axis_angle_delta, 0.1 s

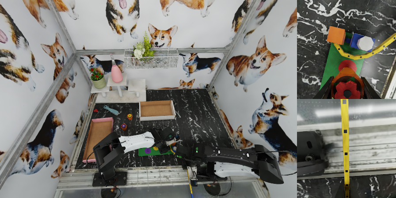R 41 -171 37, -8 1 -100, 6 100 1, 6. L 161 -47 66, 10 -36 -93, -96 -28 0, 41. Camera -121 78 895, 65 -3 -76, -4 -100 0

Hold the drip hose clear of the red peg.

right position: 0.0 0.0 0.0; rotation: 0.66 -0.73 -0.18 0.1; gripper: 0.0
left position: 0.0 0.1 -1.3; rotation: -0.87 -0.43 -0.24 0.4; gripper: 0.0
